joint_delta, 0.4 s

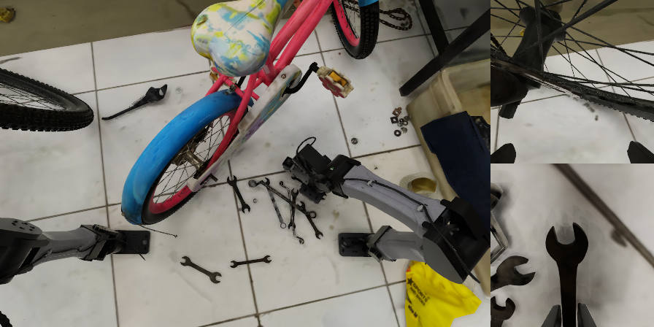R joints 46 91 51 -49 0 -9, 174 -205 25, 0 1 -100, 82 -58 -1, 15. L joints 64 91 95 -60 49 48, 274 667 302, 83 0 -55, 0 -100 0, 92. Camera 64 10 881, 21 -1 -98, 1 -100 1

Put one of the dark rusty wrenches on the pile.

R497523494512503502496
